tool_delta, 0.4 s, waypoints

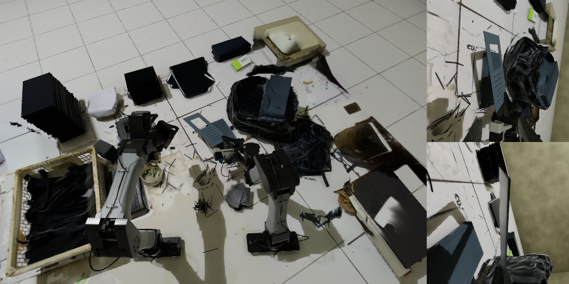R 33 877 529, -62 10 78, 18 -95 26, 2. L -167 733 471, 42 65 64, 53 -74 40, 38. Camera 987, -2 87 50, 100 2 0

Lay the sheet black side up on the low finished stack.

R561517501492501528498 L500500500500500500499
